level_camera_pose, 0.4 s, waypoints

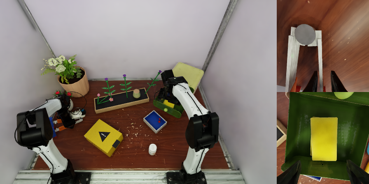R 183 708 516, 14 94 29, 91 -1 -42, 84. L -461 848 419, -8 99 -8, 60 -2 -80, 24. Camera 877, -1 77 64, 100 2 0
R546677379514594529591499458084 L385712355492599492560498420024

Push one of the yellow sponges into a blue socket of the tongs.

L385700359492599494554499416053
